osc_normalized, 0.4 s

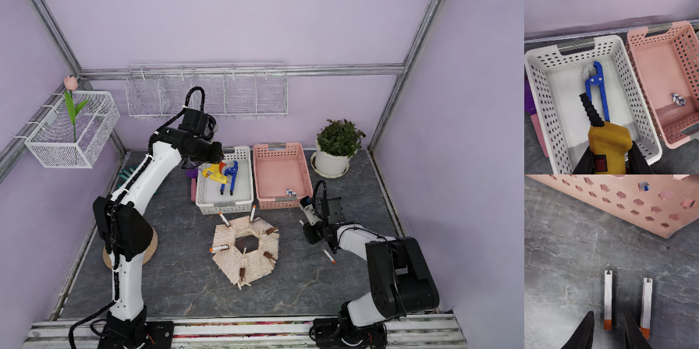R 324 -224 20, 51 28 -82, 48 -88 0, 29. L 500 91 217, 51 -32 -80, -26 -94 21, 29. Camera -136 -53 874, 64 -1 -77, -2 -100 0

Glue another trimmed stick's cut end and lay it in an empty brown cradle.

[-0.002, -0.005, -0.003, -0.003, 0.001, 0.001, 0.48, 0.000, 0.000, 0.000, 0.000, 0.000, 0.000, 1.00]
